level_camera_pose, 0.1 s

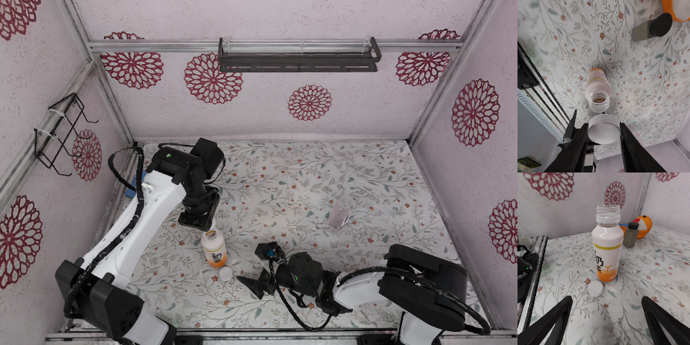R -26 783 322, -86 29 41, 43 0 90, 90. L -132 645 377, 6 99 12, 23 -13 97, 38. Camera 878, 0 77 64, 100 0 0
R493696331414529541543500590090 L467661344506599512523487597038

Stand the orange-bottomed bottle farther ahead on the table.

R491696331413527542543500590090 L467661344506599511523488597027
